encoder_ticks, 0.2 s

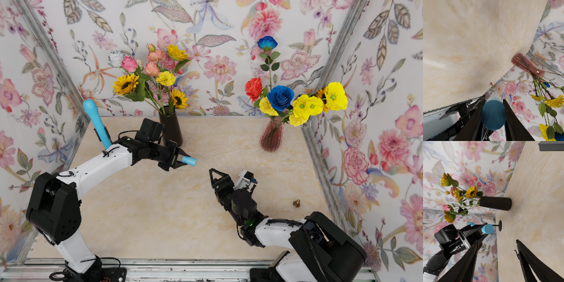R joints 41 77 16 55 12 82, 300 -89 155, 87 49 -11, -2 -19 -98, 65. L joints -27 101 80 -30 32 -92, 367 18 168, 24 -71 -66, 72 -33 61, 28. Camera -136 -82 870, 65 1 -76, 0 -100 0
2518,2926,2225,2674,2179,2985,65,1738,3195,2957,1706,2413,999,28

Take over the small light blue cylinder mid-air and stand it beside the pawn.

2528,2974,2237,2750,2191,3035,65,1719,3205,2933,1766,2442,916,0
